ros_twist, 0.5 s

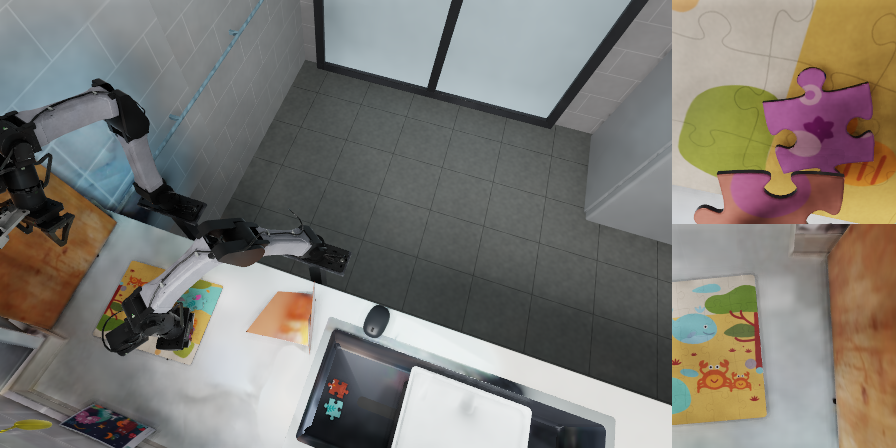R 275 -295 500, 47 1 -88, -1 -100 -2, 92. L 353 23 251, 1 7 -100, -95 -32 -3, 40. Camera 392 458 1323, -41 -15 -90, -34 94 0

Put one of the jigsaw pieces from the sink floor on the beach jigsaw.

right_twist: {linear: {x: 0.000, y: 0.000, z: 0.000}, angular: {x: 0.00, y: 0.00, z: 0.00}}
right_gripper: {position: 0.092}
left_twist: {linear: {x: -0.121, y: -0.163, z: -0.006}, angular: {x: 0.01, y: 0.00, z: -0.49}}
left_gripper: {position: 0.036}
